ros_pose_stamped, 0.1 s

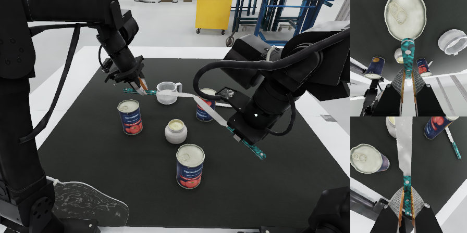R 186 -144 173, 33 6 -94, 67 -72 19, 12. L 368 118 179, 4 -39 -92, 99 -9 9, 12. Camera -123 -1 491, 76 3 -65, 4 -100 0
right_pose: {position: {x: 0.1864, y: -0.1441, z: 0.1733}, orientation: {x: 0.912, y: 0.372, z: 0.168, w: 0.033}}
right_gripper: {position: 0.0120}
left_pose: {position: {x: 0.3678, y: 0.1180, z: 0.1785}, orientation: {x: 0.729, y: 0.654, z: -0.116, w: 0.163}}
left_gripper: {position: 0.0120}

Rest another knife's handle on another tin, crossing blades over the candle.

right_pose: {position: {x: 0.2112, y: -0.0799, z: 0.2078}, orientation: {x: 0.954, y: 0.234, z: 0.183, w: 0.029}}
right_gripper: {position: 0.0000}
left_pose: {position: {x: 0.3679, y: 0.1181, z: 0.1784}, orientation: {x: 0.729, y: 0.654, z: -0.116, w: 0.163}}
left_gripper: {position: 0.0000}
